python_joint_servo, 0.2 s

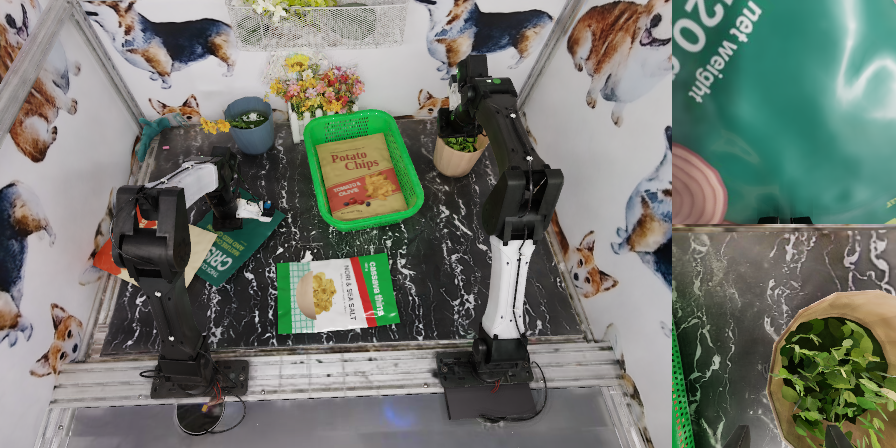R joints -1 132 132 -63 2 1, 552 -300 159, 45 -2 -89, -1 -100 2, 45. L joints -5 117 80 -52 1 81, 371 268 17, 1 0 -100, -100 -7 -1, 7. Camera -133 23 868, 51 -2 -86, -4 -100 0
right.servo_j([-0.015, 2.307, 2.309, -1.103, 0.032, 0.021])
right.gripper.move(0.045)
left.servo_j([-0.092, 2.037, 1.388, -0.905, 0.011, 1.408])
left.gripper.move(0.007)

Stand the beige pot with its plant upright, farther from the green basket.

right.servo_j([-0.018, 2.303, 2.330, -1.077, 0.010, 0.011])
right.gripper.move(0.046)
left.servo_j([-0.093, 2.040, 1.385, -0.911, 0.010, 1.406])
left.gripper.move(0.002)
